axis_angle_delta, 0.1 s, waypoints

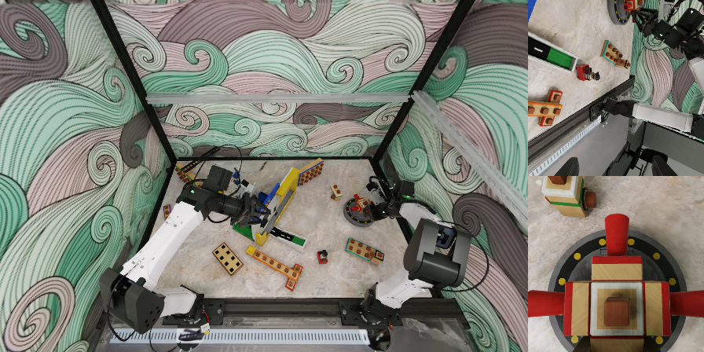R 370 -393 72, 49 18 -85, 34 -94 0, 30. L 225 64 276, 1 -85 -53, 6 -52 85, 52. Camera -116 52 876, 65 1 -76, 0 -100 -1

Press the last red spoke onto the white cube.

right position: 0.0 0.1 -0.4; rotation: -0.19 0.13 0.97 0.5; gripper: 0.0
left position: 0.0 0.1 -0.1; rotation: -0.35 -0.45 0.82 0.7; gripper: 5.3
